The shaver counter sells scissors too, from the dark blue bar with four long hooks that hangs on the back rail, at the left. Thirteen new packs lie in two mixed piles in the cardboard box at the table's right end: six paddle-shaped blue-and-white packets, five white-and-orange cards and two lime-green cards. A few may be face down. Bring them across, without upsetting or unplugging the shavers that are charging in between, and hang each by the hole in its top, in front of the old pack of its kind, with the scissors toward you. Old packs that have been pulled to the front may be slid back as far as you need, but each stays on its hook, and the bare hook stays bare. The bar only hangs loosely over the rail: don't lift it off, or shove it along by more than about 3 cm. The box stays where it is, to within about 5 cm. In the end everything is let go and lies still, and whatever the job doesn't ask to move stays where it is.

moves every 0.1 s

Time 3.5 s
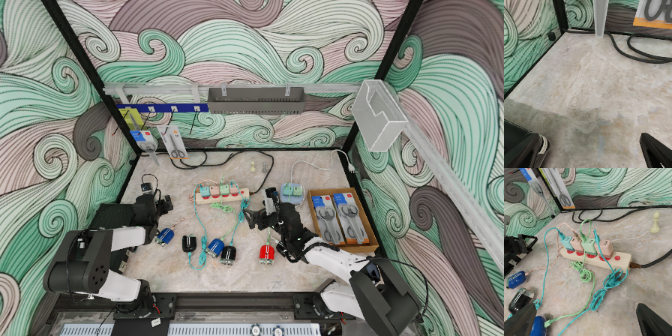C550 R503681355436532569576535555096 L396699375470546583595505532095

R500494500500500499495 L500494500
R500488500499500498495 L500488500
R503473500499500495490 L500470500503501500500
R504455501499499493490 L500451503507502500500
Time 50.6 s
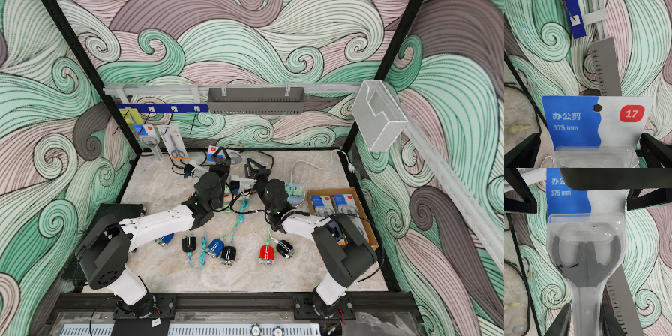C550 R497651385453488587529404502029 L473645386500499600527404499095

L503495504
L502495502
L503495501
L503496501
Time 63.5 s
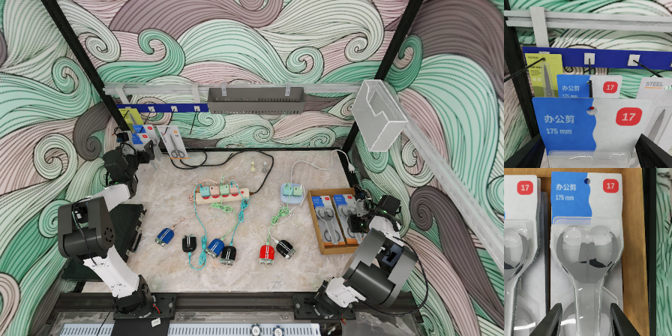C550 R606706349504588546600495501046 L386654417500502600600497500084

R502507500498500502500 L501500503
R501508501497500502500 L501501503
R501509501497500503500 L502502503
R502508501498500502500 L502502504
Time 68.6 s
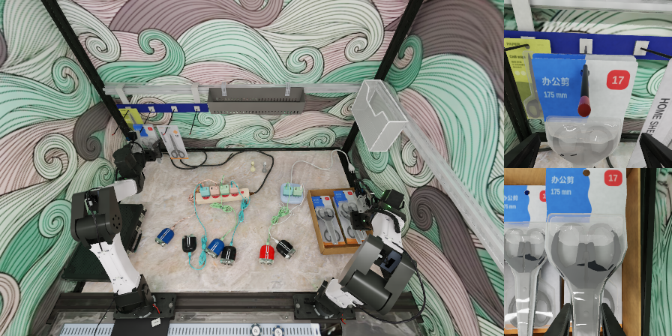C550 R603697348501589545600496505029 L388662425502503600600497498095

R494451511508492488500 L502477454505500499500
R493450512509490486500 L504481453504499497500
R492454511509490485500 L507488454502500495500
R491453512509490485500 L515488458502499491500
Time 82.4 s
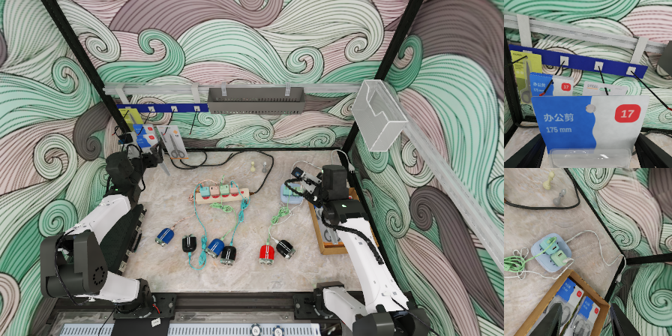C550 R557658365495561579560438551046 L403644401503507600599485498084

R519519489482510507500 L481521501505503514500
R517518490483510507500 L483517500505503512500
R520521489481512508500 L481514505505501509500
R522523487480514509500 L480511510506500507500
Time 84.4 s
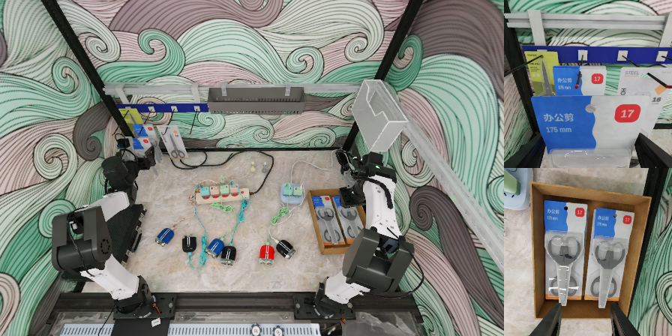C550 R592678355505597523599492513046 L389654409501503600600499499084

R503511491490506508500
R502511490491505507500
R501510490491505507500
R500510490491505507500
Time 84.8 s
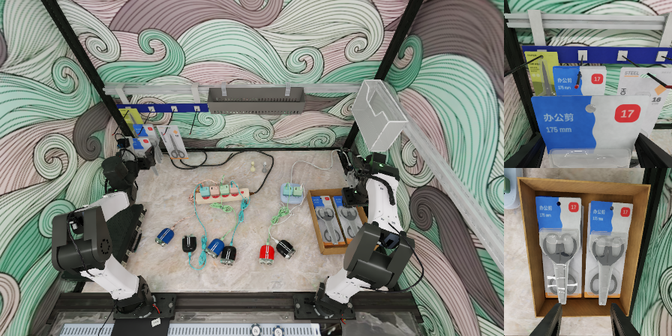C550 R595680355503598519600495507046 L389654409501503600600499499084

R499509491492504507500
R497508492493502506500
R495506492493501505500
R495506493494500505500
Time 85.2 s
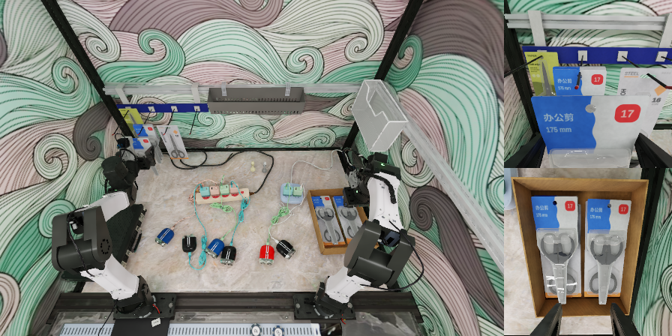C550 R595680355503598518600496505046 L389654409501503600600499499084

R495506493494500505500
R495507493494500505500
R495506494495500504500
R497503495497500503500
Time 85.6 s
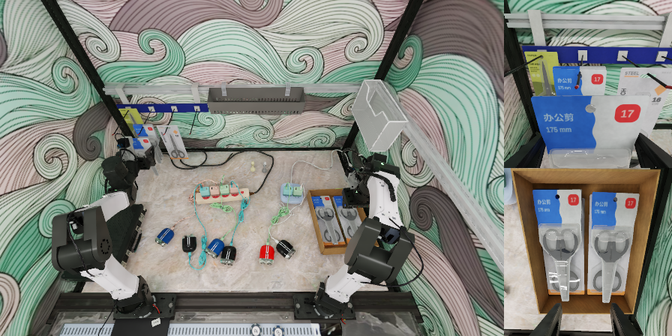C550 R594682353500599514600500505046 L389654409501503600600499499084

R498501497
hold
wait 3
R498504500502500500500 L498499503
R496508499504500500500 L497500506
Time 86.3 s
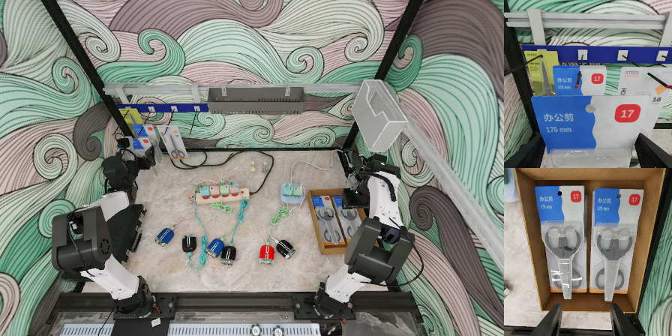C550 R594682353498599513600501505046 L389654409501503600600499499084

R490519496510500499500 L494500511
R485526494516500499500 L491505516500499500500
R482528497522500498500 L491509515
R483526504526500497500 L492510512
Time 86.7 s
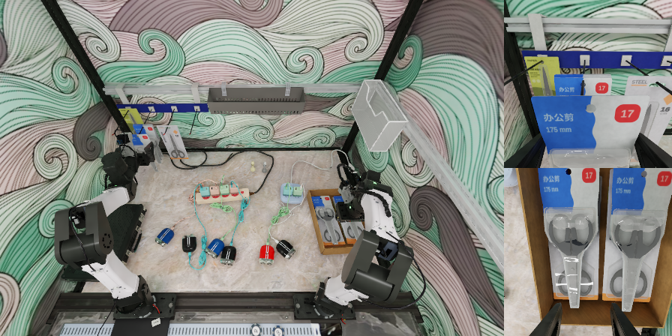C550 R588693346496598521600503505046 L388653413501502600600500499084

R489518512523500497500 L494508507
R492515515522500497500 L495505505
R493511517520499497500 L495505505
R492513512518499498500 L495506505
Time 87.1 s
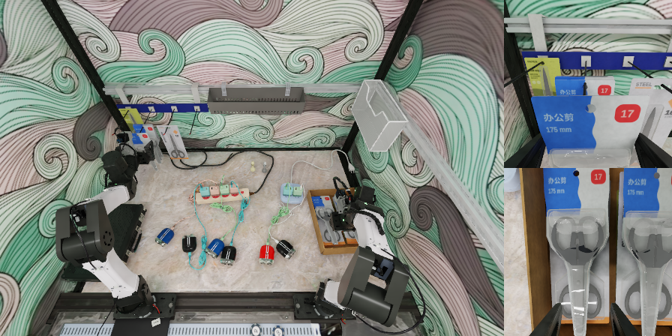C550 R585701345497594535600502504046 L387653415501501600600500499084

R493509511516499498500 L496508505
R495506512514499498500 L496509504
R496504511512499498500 L496509503
R497504510510499498500 L497509503
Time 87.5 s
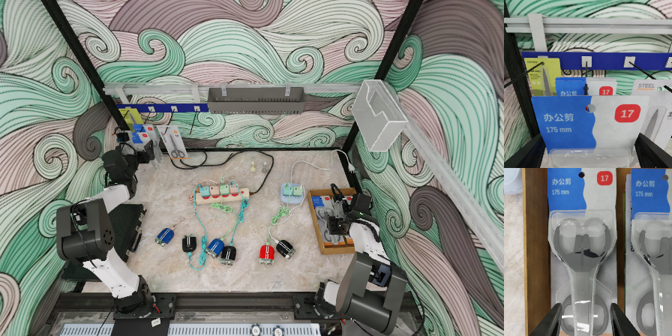C550 R583705346497591542600501504046 L387653416501501600600500499084

R497504508508499498500 L497508503
R497504507508499498500 L497508503
R497502506507499498500 L497507503
R497502505506499499500 L497504501
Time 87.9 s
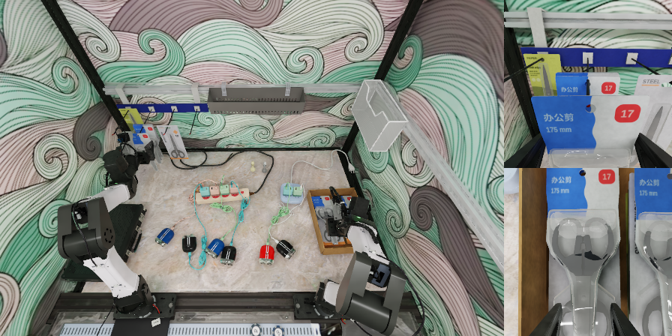C550 R583708346498589545600500505046 L386655416500503600600499500084

R498501505505499499500
R498500505505499499500
R498500504504499499500
R497500503503499499500
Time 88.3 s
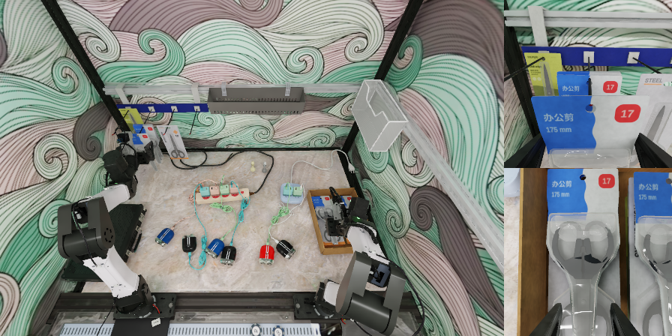C550 R583708347498588547600500505046 L386655417500503600600499500084

R497500502503499499500
R497500502503499499500
R497500502503499499500
R498499502
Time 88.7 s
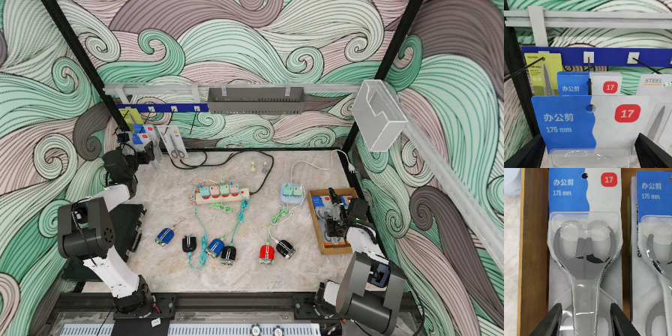C550 R583708347498588548600500505046 L386655417500503600600499500084

R499498503
R500498502
hold
hold
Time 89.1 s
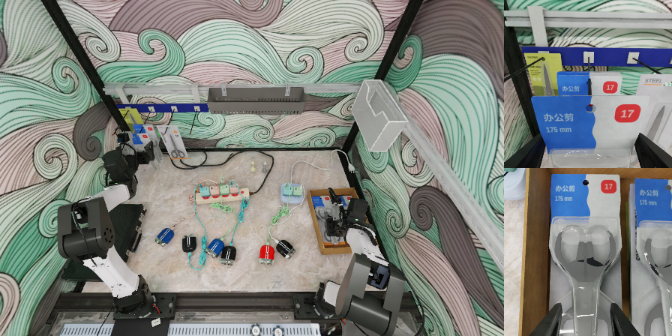C550 R583708348498587550600499506046 L386655417500503600600499500084

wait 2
R500502500 L500500501
R499503500498500501500 L500500502
R499505501 L500500503
R499507501497500501500 L501501504
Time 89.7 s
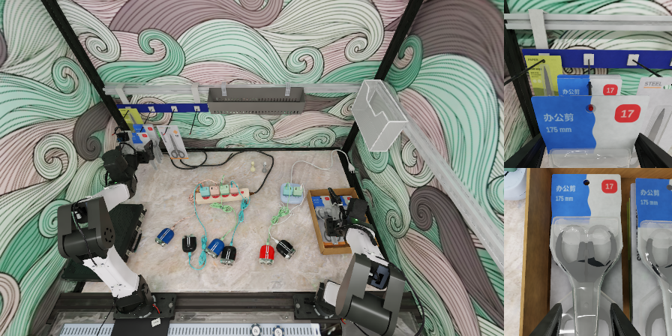C550 R582708348498587550600499506046 L386654417500502600600500500084

R499508501496500501500 L501503504
R500508501496500501500 L502504504500500500500
R501505502497500501500 L503504504
R502504502 L503503504
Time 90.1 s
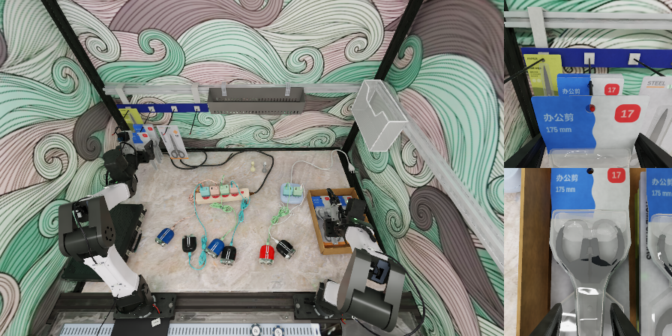C550 R581711347496588546600501506046 L386655418500503600600499500084

R503501503 L503501503
R503500503 L502500503
R503499503 L502500502
R503500503 L503501502
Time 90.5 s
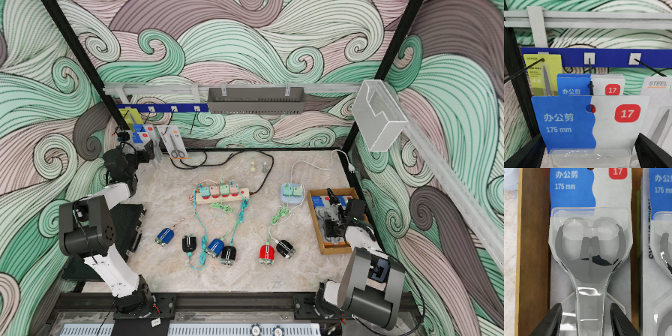C550 R581711347496589546600501506046 L385655418500502600600499500084

R503499503 L503501501
R503498503 L503501501
R502498502
L502500501
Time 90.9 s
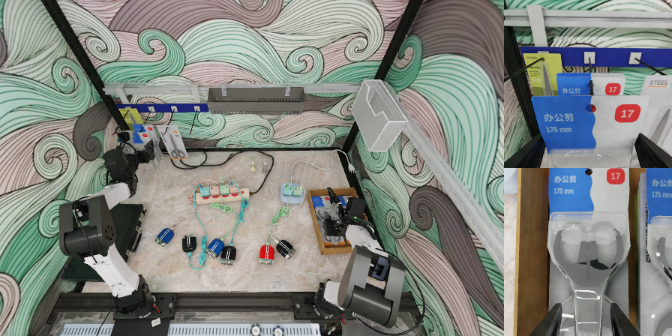C550 R582711348496589546600501506046 L385655418500503600600499500084

L502499501
L502499500
hold
hold
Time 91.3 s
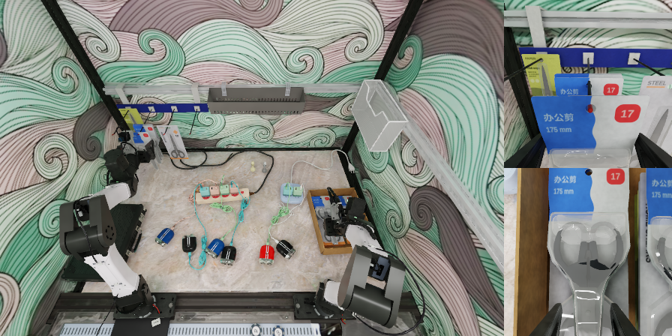C550 R582711348496589546600501506046 L386655419501502600600500499084

hold
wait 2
R500500500500500500495 L500502502
R500500500499500500495 L500504504
R500500500500500500490 L500506513500501500500
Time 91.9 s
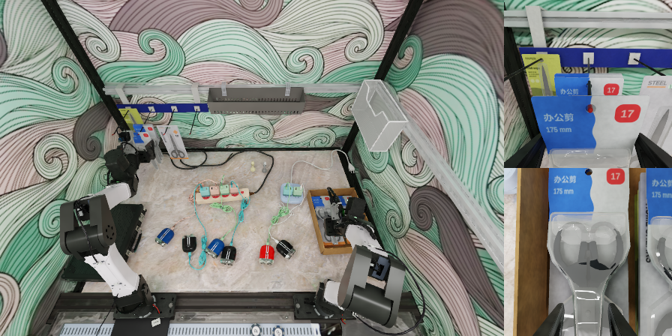C550 R582711348496589546600501506040 L386656419500502600600500500084

R500500500500500500490 L500506520
R500500499500500500490 L500503524501502500500
R500500499500500500490 L501501521
R500500499500500500490 L500501517
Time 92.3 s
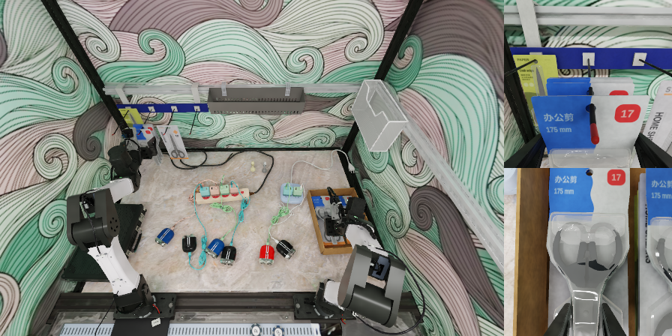C550 R582711348496589546600501506029 L386657425501501600600500499084

R499500499500500500490 L501501514501501500500
R499500499500500500495 L501502512
R500500499500500500495 L501503511
R500500499500500500495 L500502510
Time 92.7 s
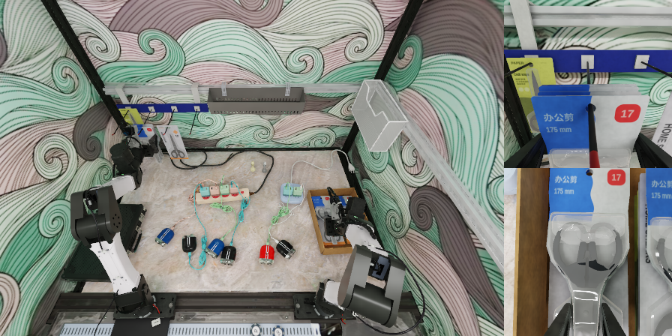C550 R582711348496589546600501506029 L386657430502499600600500498084

R500500499500500500505 L500502510500501500500
L499502509
L500502507
L500502504
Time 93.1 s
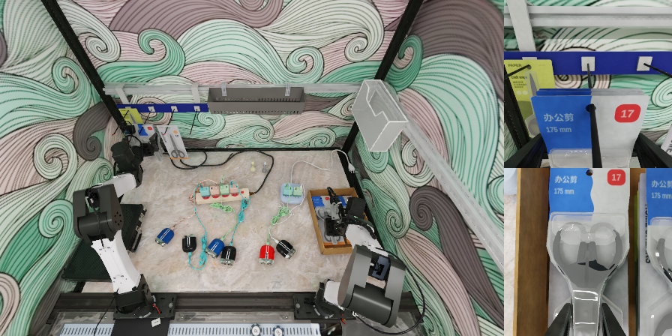C550 R582711348496589546600501506029 L386656432502498600600501498084

L501502502
L501502502
L501502502
L501502502
L501502502
L501503501
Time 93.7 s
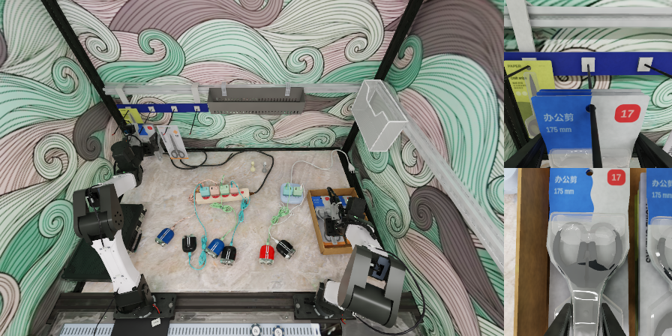C550 R582711348496589546600501506029 L385656432502498600600501498084

L500503500
L500503500
L500503500
L500503500
L500503500
L500502500
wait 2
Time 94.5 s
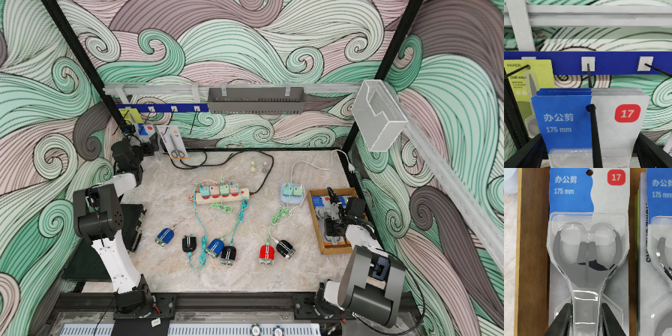C550 R582711348496589546600501506029 L386656432502499600600500498084

R500494500 L500502500500500500514
R500488500 L500502499500500500513
R499474501500499499500 L500501491500500500509
R499460503501498498500 L500501483
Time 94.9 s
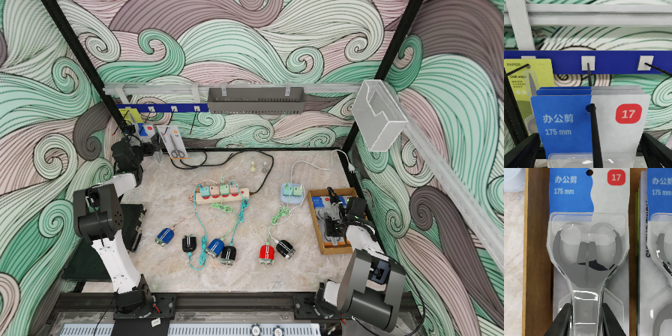C550 R581708347496589545600502506029 L386658432502500600600500498095

R500461505502498498500 L500501482
R498461504503496496500 L500493470
R494464501503494495500 L499479459505500501500
R492465501503493495500 L500474455506501501500
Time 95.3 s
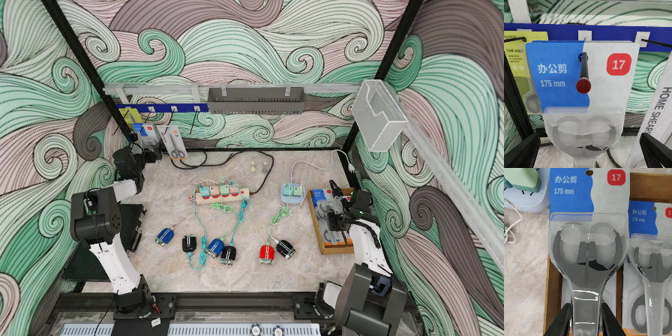C550 R581696348497587549599498510029 L387664424503506600600499497095

R492461505506491492500 L502470454508500500500
R491461506508490490500 L505473454508499498500
R491465506508490489500 L508479456506499496500
R492463507509490488500 L516479460505499492500
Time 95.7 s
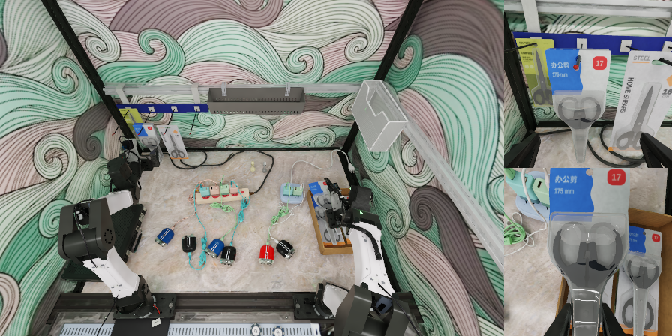C550 R577686349497583556597489520029 L389661412503504600600496497095

R493461509510490487500 L523477464506498488500
R494461509510490488500 L528478466505498487500
R493462510511490488500 L532480469505498485500
R492463510511490488500 L531481471504497483500
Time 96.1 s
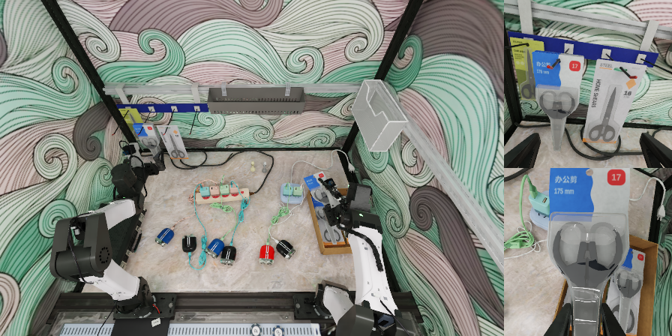C550 R574678351499578563594479528029 L399657404504501600599487496095

R489464511511489488500 L531484471503496481500
R487465512512489488500 L531486471502496480500
R486466514512489488500 L529489471501496480500
R485467515513489489500 L527492471500497480500
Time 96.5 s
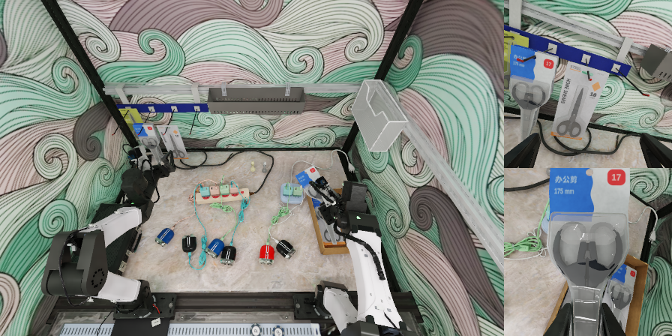C550 R568671352496573569586467540029 L414651395505498600595468494095

R484465518515489489500 L527494472499497480500
R483464520516489489500 L527495472498498479500
R482464520517489490500 L527495472498498480500
R481463521518489490500 L526497472498498480500
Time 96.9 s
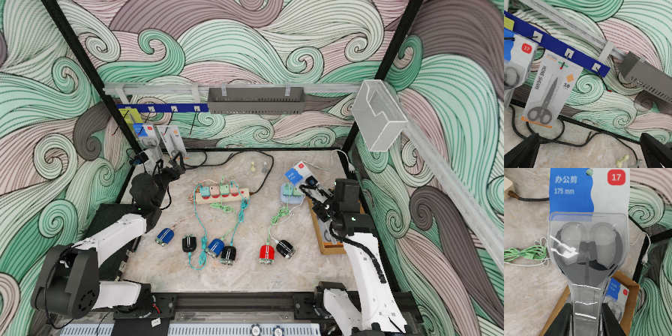C550 R561666355491567574576456548029 L427647388508497600587451492095

R481462521519489490500 L526498472497498480500
R480462521519490491500 L524499473497498481500
R479462521519490491500 L524499473497499481500
R478463521519490492500 L524499473497499480500
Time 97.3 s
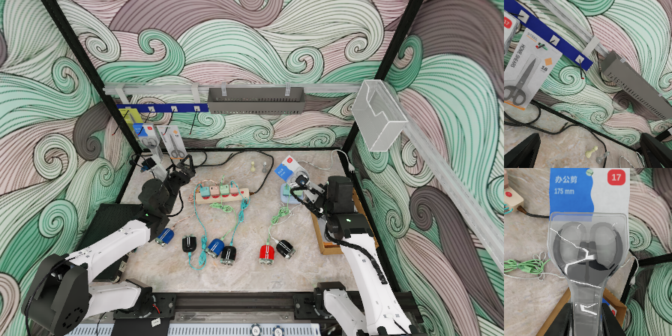C550 R555661358486559580567446551029 L438645382510496599578438490095

R478463521519491492500 L523500474496499481500
R476465522520491492500 L525500477496499481500
R474468523520491492500 L525500479496499481500
R475471523519492493500 L523498483497498481500
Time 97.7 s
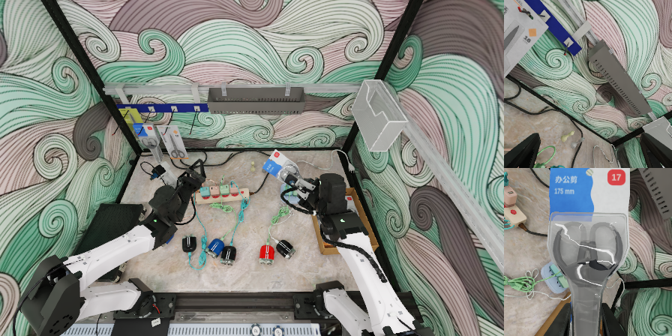C550 R546654362479549585556435551029 L451644374514498599565425489095

R474479523519492494500 L525495490497497480500
R471483524520492494500 L529494497498496480500
R472485523520493495500 L528496501498495481500
R467484524522493495500 L527498506498494481500
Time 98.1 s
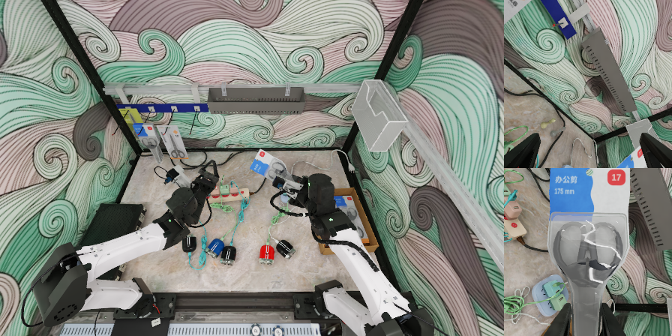C550 R535654367470538587544424548029 L465645372515500599551414492095

R465481526524493496500 L525495512499492480500
R468480523523494497500 L519491512500492482500
R468479524524495498500 L512491513501493485500
R466477524526495499500 L505492514501493488500
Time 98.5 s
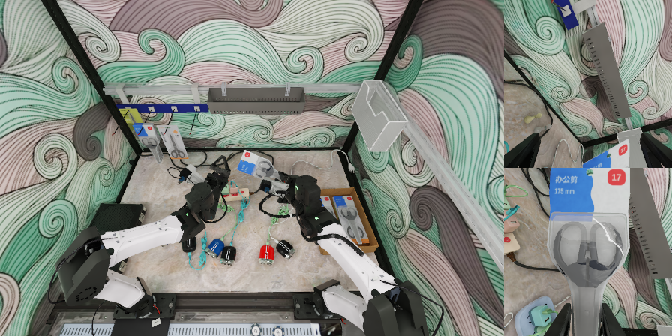C550 R524656372462527589534415540029 L474644376510500600539408496095

R466477523525496499500 L502493514502493490500
R465478522525496500500 L500495512501494493500
R465475521526497501500 L496496510501495495500
R466475520526498502500 L494494509501496496500
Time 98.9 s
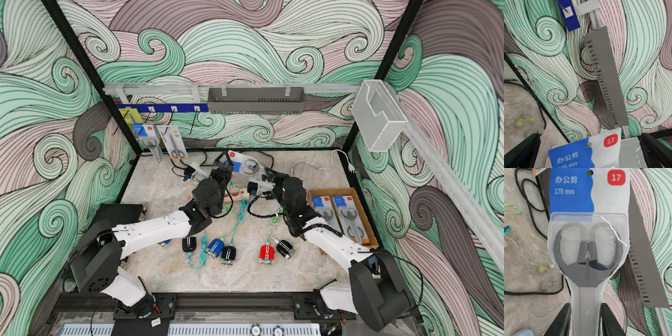C550 R512657378456514589528408528029 L475644380505499600534406497095

R477476515521500503500 L494495507501497497500
R481476512519500503500 L496496505
R482477510517500503500 L496495505
R481480510516500503500 L496495505501499498500
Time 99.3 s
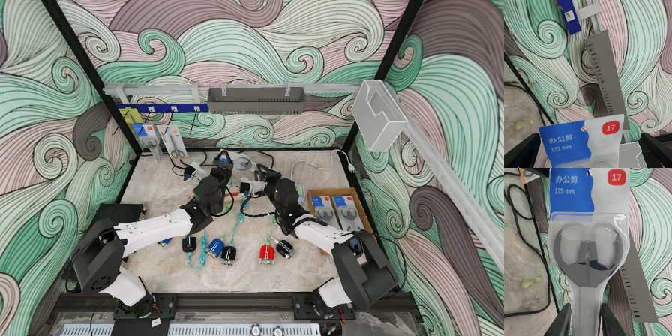C550 R506656382453502588527405517029 L475644381503499600533406498095

R482481510514500503500 L496495505
R484480509512500503500 L497495504
R487475508512500504500 L496496504
R492473507511501505500 L496498503
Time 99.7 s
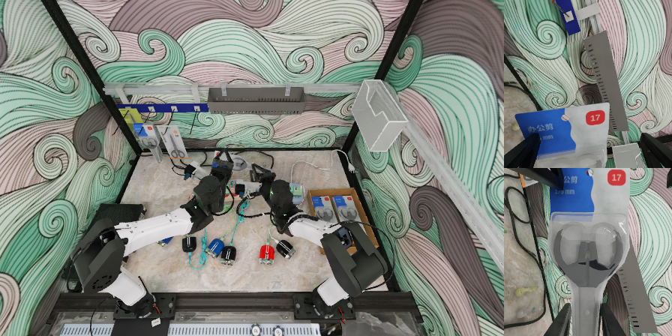C550 R502657383452498587525404512029 L475643382503499600533406498095

R492476506511501505500 L496498504
R490479506510501505500 L496498503501499499500
R489481507510501505500 L497498503
R489481507509501504500 L499499502
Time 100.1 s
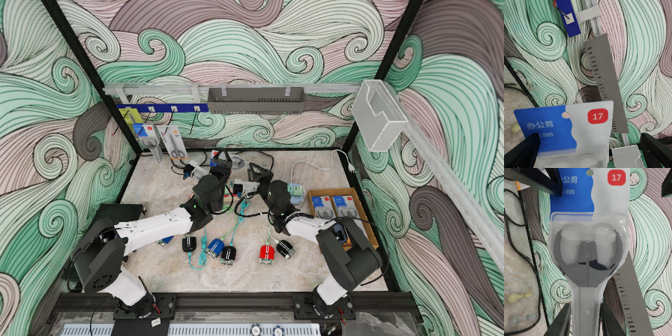C550 R499656384451495587525403508029 L474643383502498600532405498095

R493480506508501505500
R496479505508502505500
R498480504507502505500
R497482504506502505500
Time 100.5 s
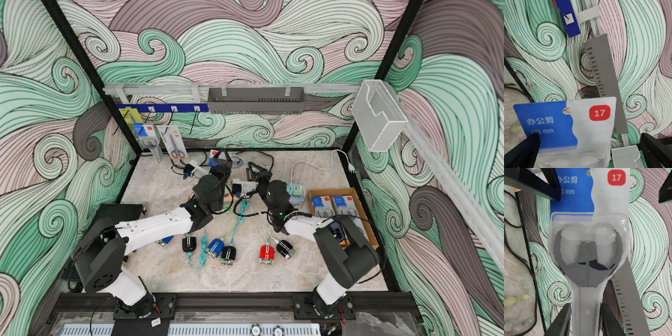C550 R498655385450493587525403506029 L474643383502498600532405497095

R497483504505502505500
R497483504505502505500
R499485503504501504500
R501490502503501503500
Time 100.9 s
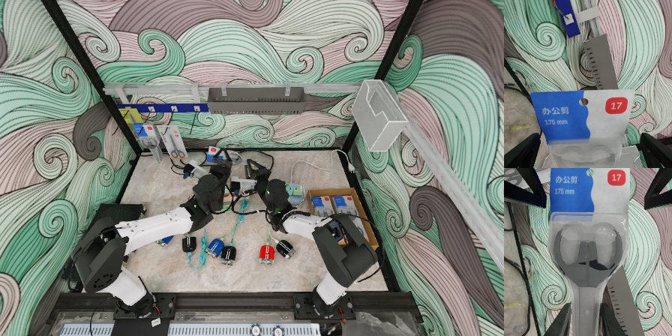C550 R497652385451488586527404502029 L474643383502498600532405497095

R501496501
hold
hold
hold
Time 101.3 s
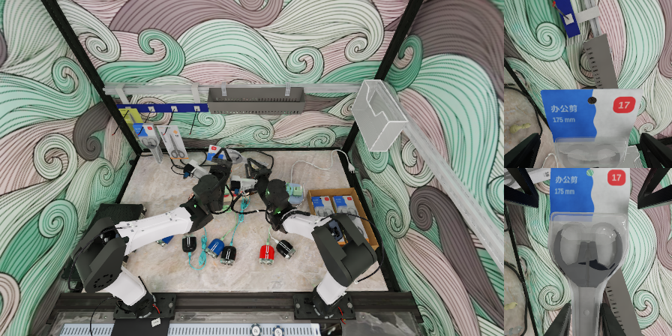C550 R498651385452486587529404501029 L474643383502498600532405497095

hold
hold
L500500501
L501501502
L501501503
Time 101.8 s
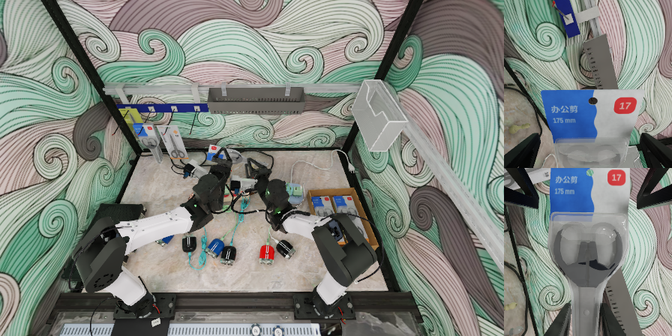C550 R498651385452486587529404501029 L474643383502498600532405497095

L501501504500499500500
L500500505
L500499505
L499499505
